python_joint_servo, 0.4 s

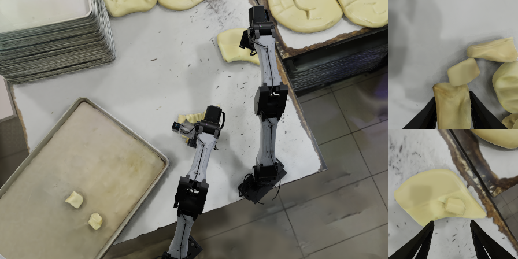R joints -39 137 132 -72 6 21, 393 -567 101, 11 -21 -97, -87 -49 1, 67. L joints -58 140 116 -66 -18 -85, 296 -143 15, 27 16 -95, 46 -89 -2, 51. Camera 96 46 1459, 15 -15 -98, -68 -73 0
right.servo_j([-0.672, 2.398, 2.307, -1.255, 0.098, 0.362])
right.gripper.move(0.067)
left.servo_j([-1.005, 2.435, 2.030, -1.153, -0.311, -1.487])
left.gripper.move(0.051)

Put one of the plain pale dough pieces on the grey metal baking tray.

right.gripper.move(0.068)
left.servo_j([-1.006, 2.435, 2.040, -1.164, -0.303, -1.487])
left.gripper.move(0.050)
